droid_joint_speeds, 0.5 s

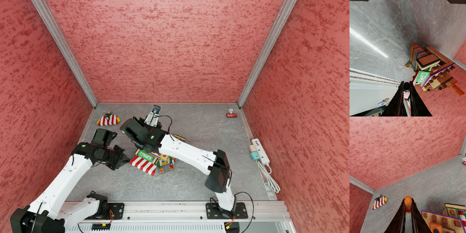R joints 63 113 114 -42 64 59, 347 59 314, 95 -11 -29, -21 -92 -32, 10. L joints -13 62 52 -61 24 -76, 200 189 152, 21 -47 -86, 81 -41 42, 11. Camera -122 -36 893, 63 -1 -77, -1 -100 1

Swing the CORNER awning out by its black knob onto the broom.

[0.27, 0.00, -0.03, -0.05, 0.15, 0.32, 1.00, 0.00, 0.00, 0.00, 0.00, 0.00, 0.00, 1.00]
